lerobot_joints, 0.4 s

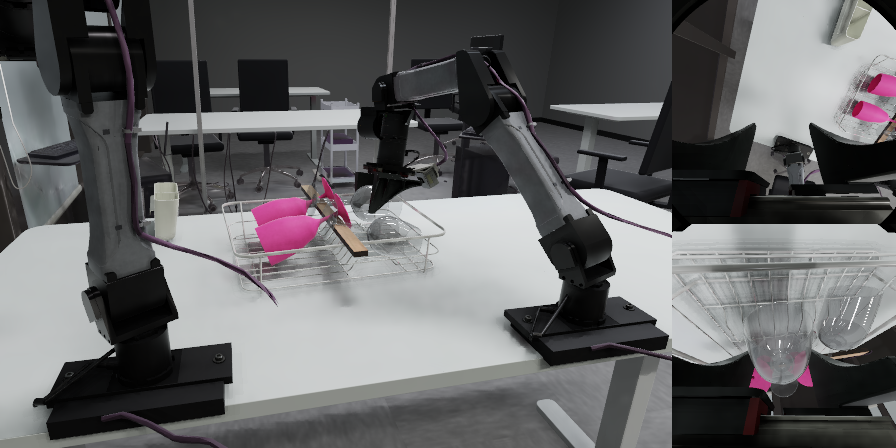R joints 21 135 123 -84 -13 105, 386 -87 93, -18 18 -97, -98 -10 17, 77. L joints 33 85 112 -86 5 10, 243 456 326, 47 19 -86, 36 -93 -1, 87. Camera -539 190 401, 92 -21 -34, -22 -98 0
{"right_j1.pos": 20.7, "right_j2.pos": 134.7, "right_j3.pos": 122.6, "right_j4.pos": -84.4, "right_j5.pos": -13.3, "right_j6.pos": 104.8, "right_grip.pos": 89, "left_j1.pos": 32.7, "left_j2.pos": 85.1, "left_j3.pos": 111.6, "left_j4.pos": -86.1, "left_j5.pos": 5.0, "left_j6.pos": 10.3, "left_grip.pos": 100}

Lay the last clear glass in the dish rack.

{"right_j1.pos": 20.4, "right_j2.pos": 134.1, "right_j3.pos": 119.2, "right_j4.pos": -81.2, "right_j5.pos": -13.9, "right_j6.pos": 103.4, "right_grip.pos": 84, "left_j1.pos": 32.7, "left_j2.pos": 85.1, "left_j3.pos": 111.6, "left_j4.pos": -86.1, "left_j5.pos": 5.0, "left_j6.pos": 10.3, "left_grip.pos": 100}
